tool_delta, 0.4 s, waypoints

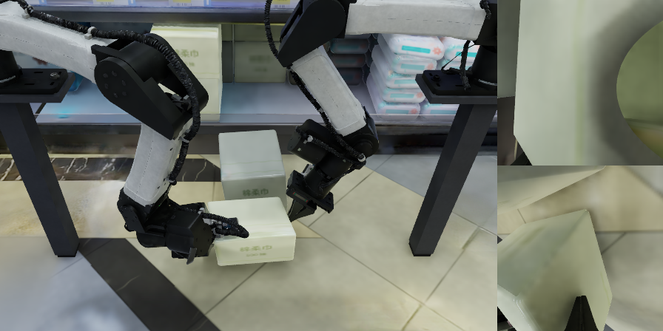R 97 680 643, -50 86 -10, 85 47 -23, 0. L -80 694 617, 46 66 60, 10 63 -77, 60. Camera 361, 1 64 77, 100 -1 0

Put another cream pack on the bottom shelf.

R492455481507496502500 L539484482501506494499
